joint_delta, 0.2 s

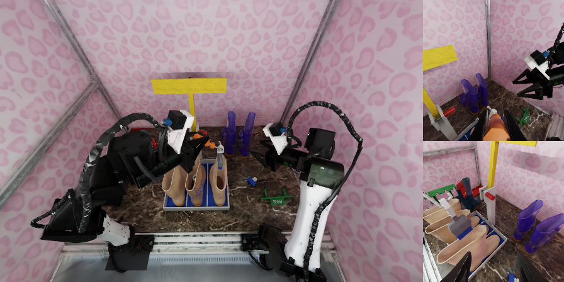R joints -20 65 100 -80 -58 -41, 231 -240 424, 64 68 -38, 73 -69 -1, 58. L joints -76 89 128 -47 -29 -4, 175 -52 550, 67 -73 -13, -74 -68 1, 19. Camera -112 -82 889, 63 1 -78, -1 -100 -2

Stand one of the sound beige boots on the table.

R629438444624726732501 L542512601319583503481
